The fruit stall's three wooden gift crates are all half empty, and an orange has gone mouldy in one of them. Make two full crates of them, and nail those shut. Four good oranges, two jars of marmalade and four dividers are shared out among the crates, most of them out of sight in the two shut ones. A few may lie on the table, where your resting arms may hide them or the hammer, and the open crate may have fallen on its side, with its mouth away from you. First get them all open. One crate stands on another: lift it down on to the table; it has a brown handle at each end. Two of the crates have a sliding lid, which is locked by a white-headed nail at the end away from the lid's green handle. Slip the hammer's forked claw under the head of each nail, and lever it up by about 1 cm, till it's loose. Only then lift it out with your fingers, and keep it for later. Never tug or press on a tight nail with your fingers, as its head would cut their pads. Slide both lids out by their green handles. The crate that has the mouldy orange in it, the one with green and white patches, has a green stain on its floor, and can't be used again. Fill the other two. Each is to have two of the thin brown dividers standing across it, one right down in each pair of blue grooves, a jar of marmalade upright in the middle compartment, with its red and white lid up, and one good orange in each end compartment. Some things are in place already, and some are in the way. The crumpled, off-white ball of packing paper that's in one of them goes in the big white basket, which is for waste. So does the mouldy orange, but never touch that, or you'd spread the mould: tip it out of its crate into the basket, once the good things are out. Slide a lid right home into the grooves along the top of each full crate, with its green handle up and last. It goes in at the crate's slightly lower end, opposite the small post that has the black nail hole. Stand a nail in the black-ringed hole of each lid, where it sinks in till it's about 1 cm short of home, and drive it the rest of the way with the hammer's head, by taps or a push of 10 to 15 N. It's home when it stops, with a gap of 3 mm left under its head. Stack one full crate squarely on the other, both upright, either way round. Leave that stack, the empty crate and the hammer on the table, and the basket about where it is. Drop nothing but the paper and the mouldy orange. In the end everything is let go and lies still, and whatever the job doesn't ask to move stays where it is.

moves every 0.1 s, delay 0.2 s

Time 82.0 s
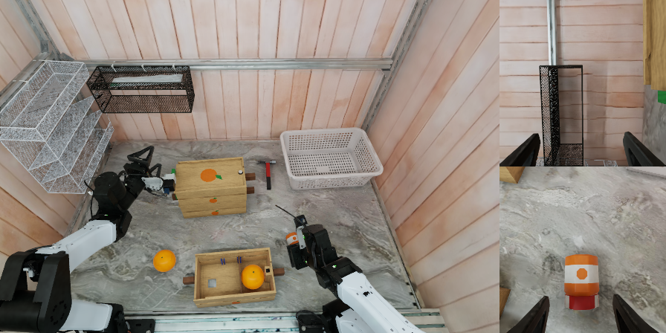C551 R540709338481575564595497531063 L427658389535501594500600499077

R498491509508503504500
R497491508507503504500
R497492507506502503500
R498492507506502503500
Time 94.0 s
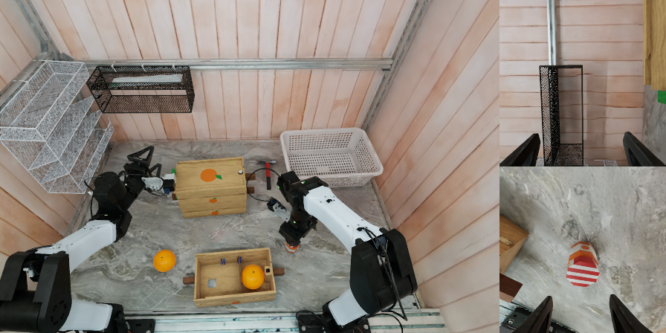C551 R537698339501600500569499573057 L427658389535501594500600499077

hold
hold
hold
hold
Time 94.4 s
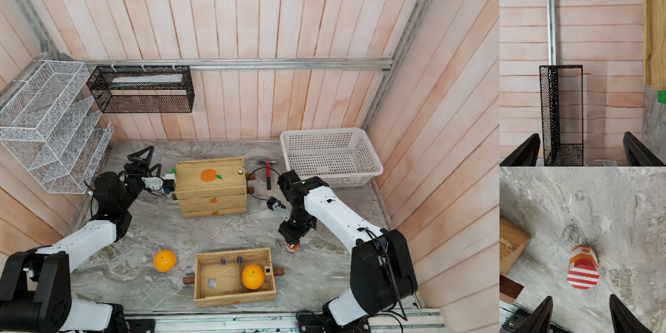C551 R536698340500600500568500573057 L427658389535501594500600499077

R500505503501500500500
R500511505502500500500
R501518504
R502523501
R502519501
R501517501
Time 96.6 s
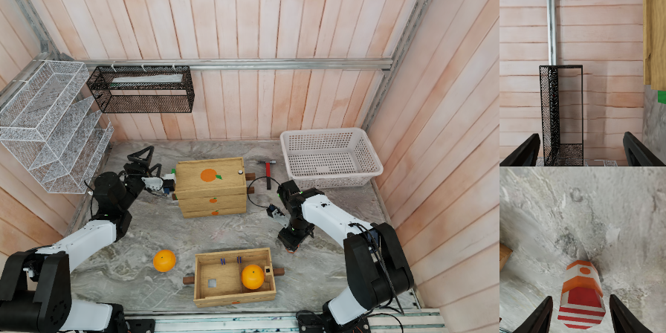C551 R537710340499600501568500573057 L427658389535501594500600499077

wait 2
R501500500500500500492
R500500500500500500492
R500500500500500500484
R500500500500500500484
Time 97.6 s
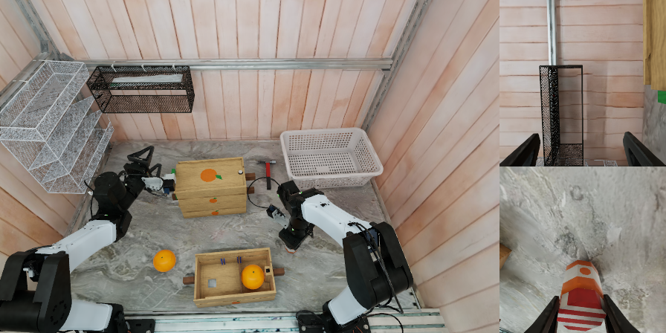C551 R537710340499600501568500573043 L427658389535501594500600499077

R500500500500500500492
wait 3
R502485493497499499490
R505471487494497498490
R500449487495491498490
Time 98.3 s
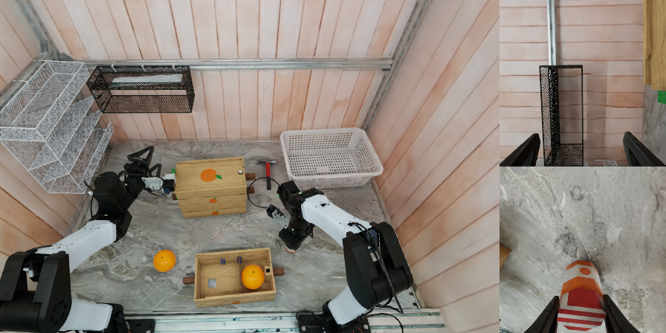C551 R537710340500600501568500573043 L427658389535501594500600499077

R495432490498486499490
R483425487501482501490
R475427480501478501490
R464438471500476500490
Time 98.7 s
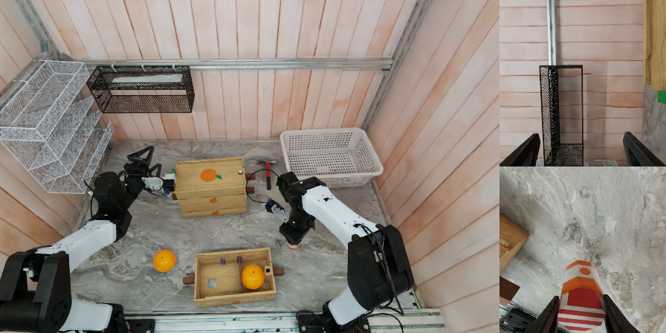C551 R535694340500600500561500579043 L427658389535501594500600499077

R458447467499476500490
R451462463499476500490
R446473464499477499490
R442490464499478499490
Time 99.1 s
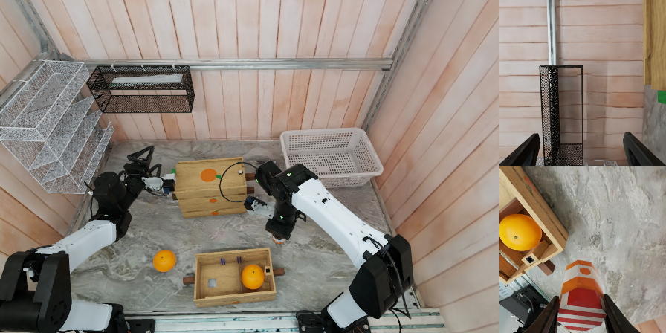C551 R519676333498600503536498593043 L427658389535501594500600499077

R440500467500479500490
R443512469501481501490
R444519471501482502490
R453522478501485502490
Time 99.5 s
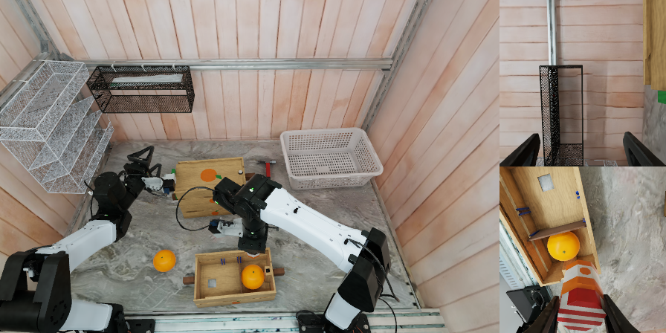C551 R500677320500600500507500600043 L427658389535501594500600499077

R462521484501489503490
R475515492501493503490
R483511494501495502490
R490505497501497502490
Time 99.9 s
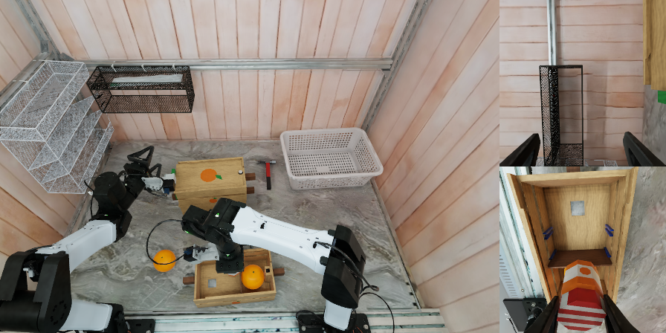C551 R488685313501600500492500600043 L427658389535501594500600499077

R493502497
R496500499
R498499499
R498499499
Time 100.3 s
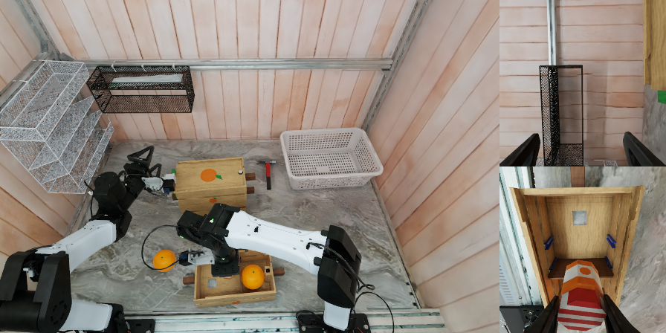C551 R486687312500600500491500600043 L427658389535501594500600499077

hold
R499499499
hold
hold
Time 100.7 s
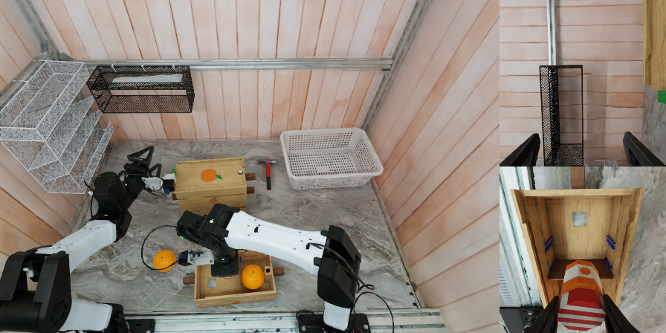C551 R486687312499600500490500599043 L427658389535501594500600499077

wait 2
R498510500
R496520501500500502490
R498529501
R499531502
R501527503
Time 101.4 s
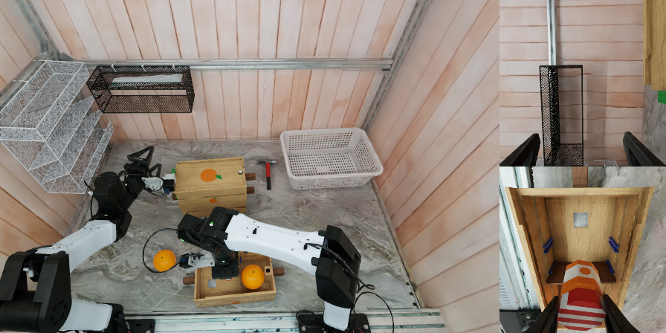C551 R487693312501600500489500599043 L427658389535501594500600499077

R501522504501500503490
R500515505501501504490
R497510505502501504490
R497508505501501504490
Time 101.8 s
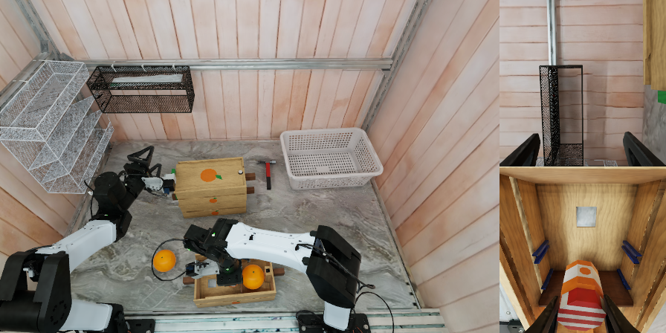C551 R489703311502600499488501599043 L427658389535501594500600499077

R497506505501501504490
R498505504501501503490
R499505504
R499504504
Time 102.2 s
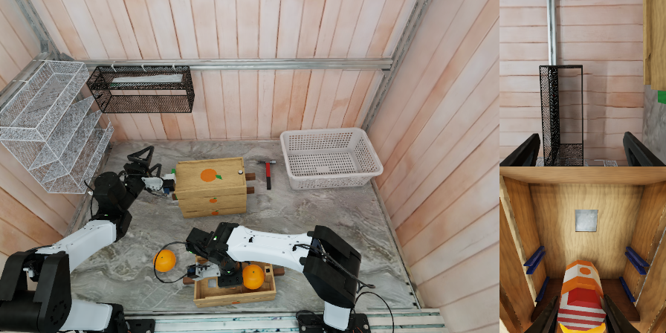C551 R489706311501600500488500599043 L427658389535501594500600499077

R500504503
R501504503
R501503503
R501501503
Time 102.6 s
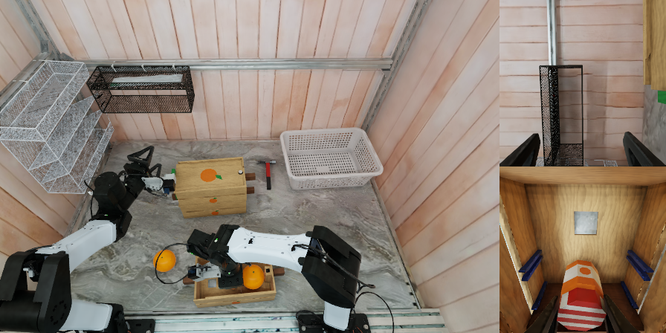C551 R489708311500600500488500599043 L427658389535501594500600499077

R500499503
R500498503
R500498503
R501498503
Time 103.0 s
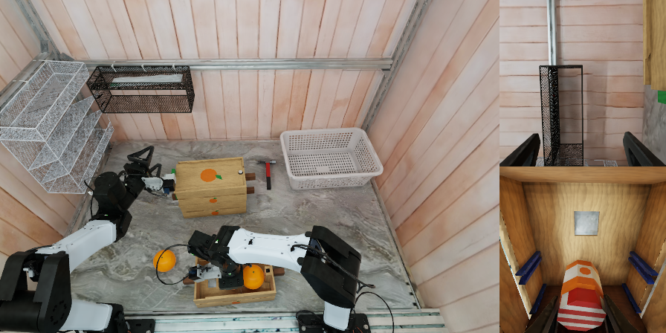C551 R489709311499600500488500599043 L427658389535501594500600499077

R500498503
R500498503
R500498502
R500498501
R500498501
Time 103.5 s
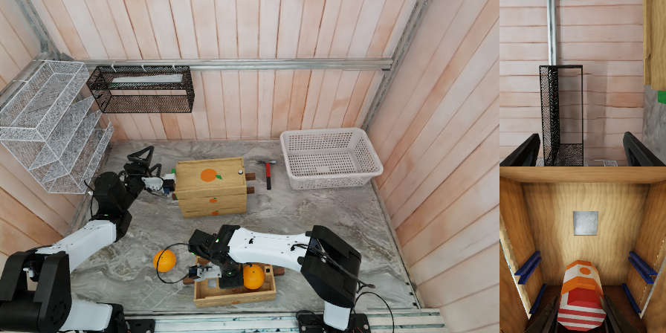C551 R489709311499600499489500599043 L427658389535501594500600499077

hold
hold
hold
hold
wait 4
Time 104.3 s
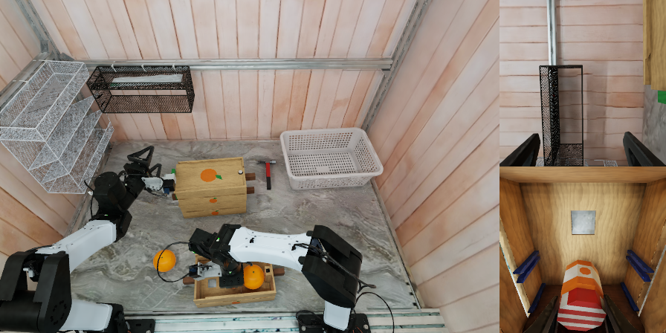C551 R489709312499600500489500599043 L427658389535501594500600499077

hold
R500500500500500499514 L501514497487503500495
R500500500500500499512 L503529494473505500495
R500500500500500499509 L503526492467507500490
L501516489467507499490
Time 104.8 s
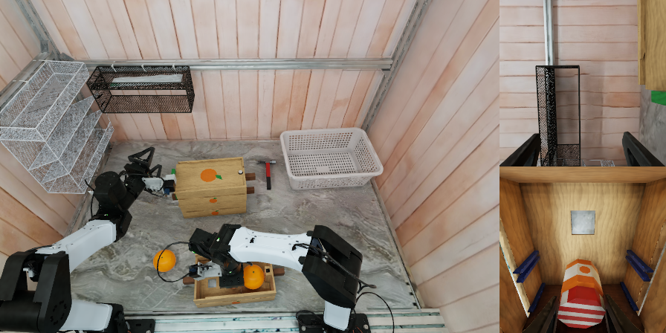C551 R489709312499600500489500599054 L427662389536510593500599489073

L501512486467507498490
L502513484466507497490
R504484497498499498500 L503513482466507496490
R510469493496499495500 L503515482465507495490
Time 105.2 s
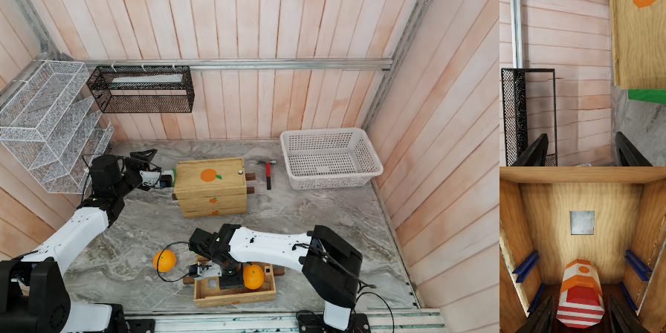C551 R488708312498600500489499599054 L427661389541534585500593463058

R510453496495497497492 L503520482464507494490
R512444499493496499492 L503521481463507493491
R516440513492496502491 L504520480464507491495
R520440525490497504495 L504518479465506490500
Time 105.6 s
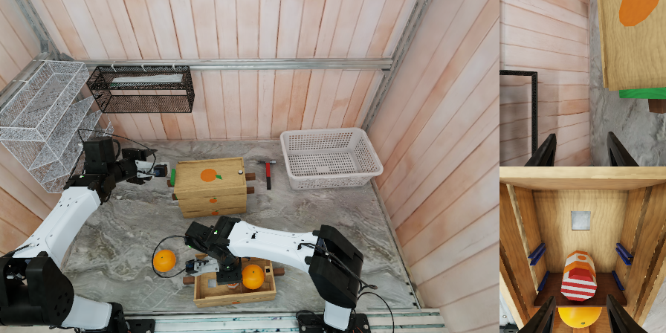C551 R487696313498600500487500599047 L427660388546554571501579439043

R521445538491497506500 L505519479465506489500
R518451543492496508500 L506519479466505489500
R517461546495495510500 L506522480467505488500
R516470548497495511500 L506524479467504487500
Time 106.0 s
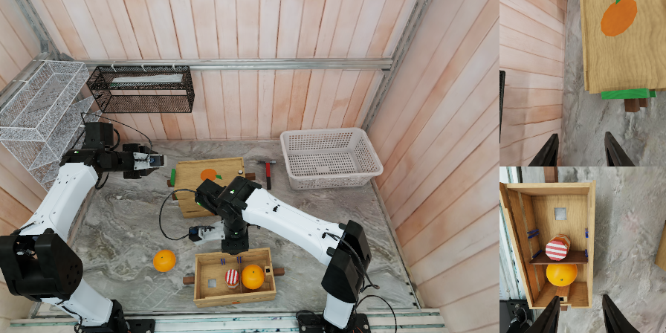C551 R492673329486599499491500600043 L427663387553568551504558419042

R516476551500496512500 L505529480468503486500
R513476555503496515500 L505532482468502485500
R512482559505496515500 L505537483470501485500
R511488562505496514500 L505540485471500485500
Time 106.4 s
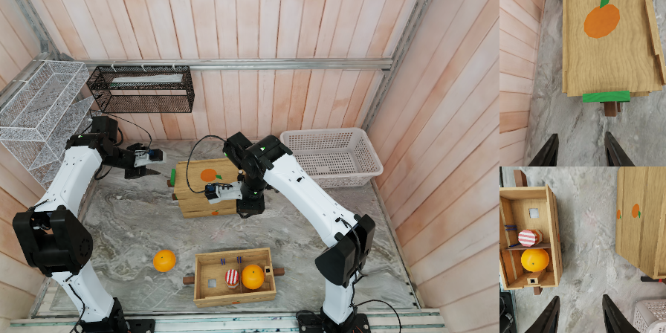C551 R499660349473596505494493600043 L427671386560574530508532406042

R510500566504496513500 L505535486476500486500
R510509568503496512500 L505528488480500488500
R510530563499495509500 L505516490486500490500
R508544558496494507500 L505508491490500491500
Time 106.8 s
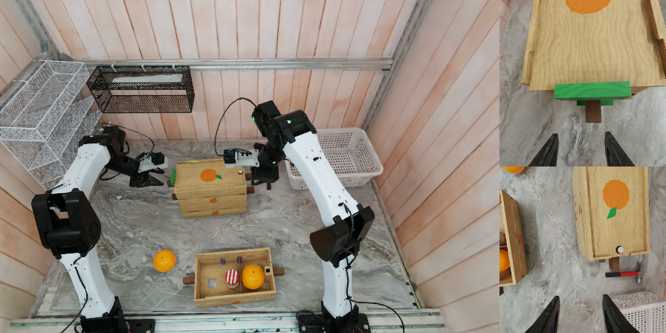C551 R505655372461591516498482598043 L427685384566574513511509401042

R504562543491492504500 L504501492493500493500
R500573533487491503500 L503499492494500493500
R497568517486491502500 L503499492494500494500
R495557510488492502500 L503499493494500494500
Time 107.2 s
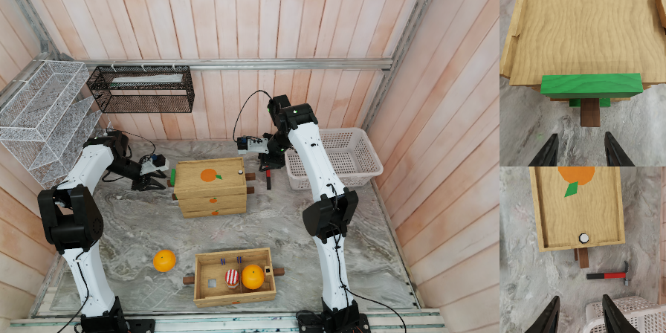C551 R510671389459591510496488599043 L428687384568572511511504401042

R495539503491493503500 L503499493495500495500
R495527502493495504500 L503499493495500495500
R496517501495497504500 L503499493496500495500
R496514500495498503500 L502500495497500497500
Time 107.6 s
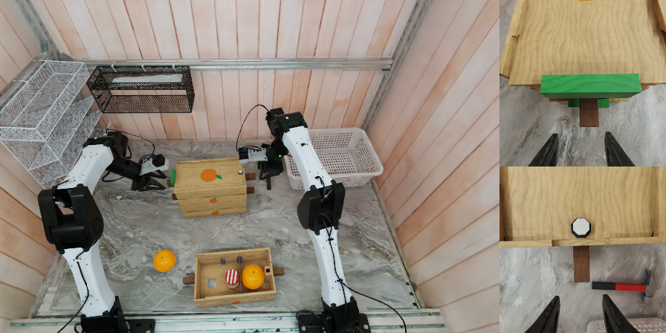C551 R510684392459591500490495599043 L428687383570571509511502401042

R496513498495498503500 L501500497
R496513498495499503500
R496514496494499503500
R497514496494499503500
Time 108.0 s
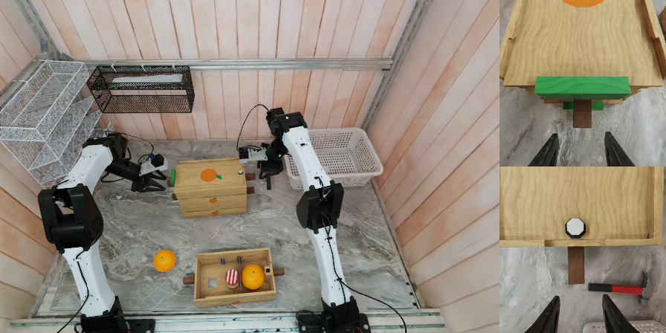C551 R510684393459591501489494599043 L428687382572569508511499401042

R497512497495499502500
R498510499496499501500
R499507499
hold
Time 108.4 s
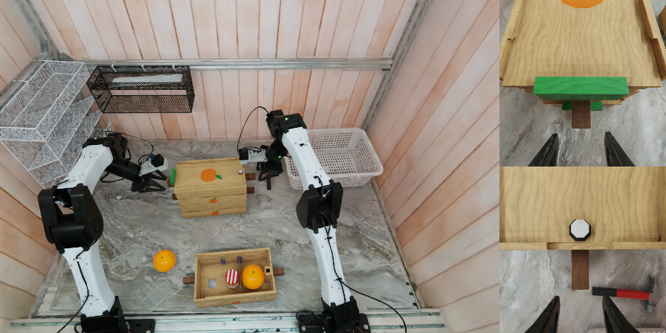C551 R509687392457590496488499599043 L428687382572569508511499401042

R501495498
R501494499
R501494499
R501494500
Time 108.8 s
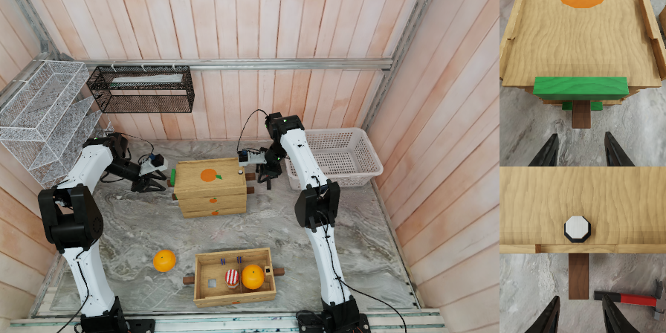C551 R509689392457590494488500599043 L428687382572569508511499401042

R501494500
R501495499
R501498498
R501499497
R501497498
R501498498
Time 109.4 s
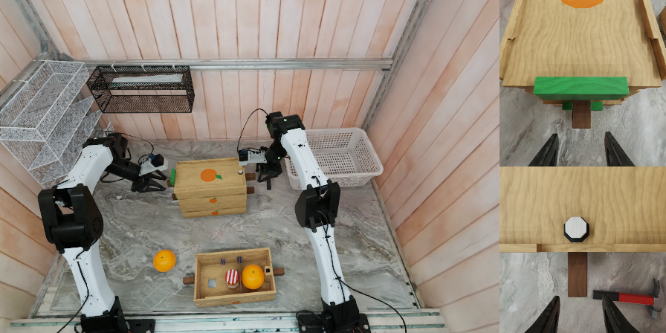C551 R509689392457590495488499599043 L428687382572569508511499401042

R496498498500501500500 L504501501
R492498497 L508501502
R486498498 L513502502
R484498500 L515502502
R484498502503501501500 L515502500
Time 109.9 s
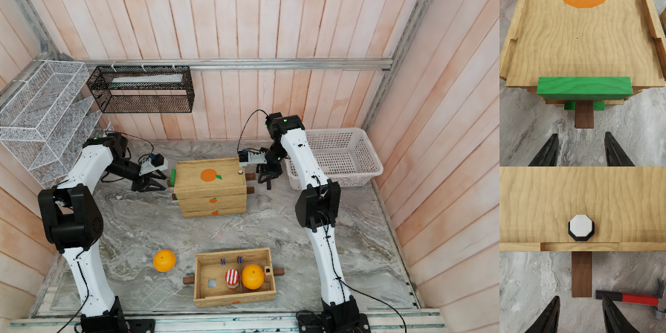C551 R509689391457590493488502599043 L429687383572569509512500401042

R484499503503501501500 L513500500
R486498505503502501500 L510499500
R485498506504502501500 L510498501
R484498506504501501500 L511498500
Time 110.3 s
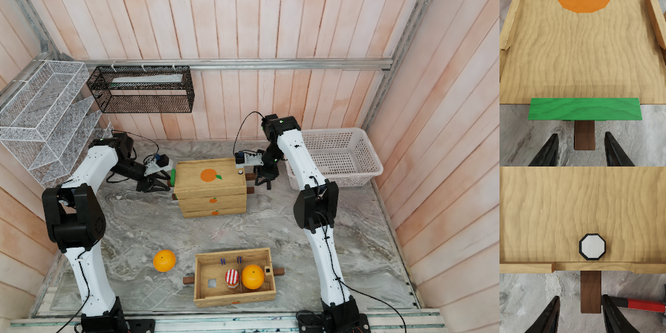C551 R506689389458590491488504599043 L432688383572569508511499401042

R486499507504501501500 L509497500
R488499508504501501500 L509497499
R489503508503501500500 L508496499
R491506507 L507495499
